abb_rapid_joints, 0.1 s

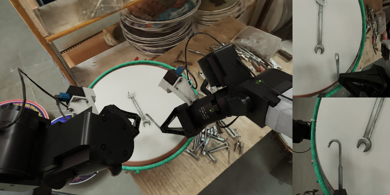R joints 38 86 68 -44 -46 4, 195 -3 204, -18 77 -61, 65 -37 -66, 3. L joints -76 68 73 -61 -35 -111, 163 65 275, 67 -30 -68, 44 -57 69, 37. Camera -8 -26 655, 53 15 -84, 15 -98 -8
T_ROB_R: MoveAbsJ [38.2,85.5,68.0,-43.5,-46.0,4.3], vmax, fine, tool0;
T_ROB_R: g_MoveTo 3.0;
T_ROB_L: MoveAbsJ [-75.6,67.8,73.3,-61.4,-35.3,-110.6], vmax, fine, tool0;
T_ROB_L: g_MoveTo 36.7;

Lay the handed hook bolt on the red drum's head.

T_ROB_R: MoveAbsJ [38.2,85.4,70.7,-43.3,-47.8,4.3], vmax, fine, tool0;
T_ROB_R: g_MoveTo 0.0;
T_ROB_L: g_MoveTo 36.4;
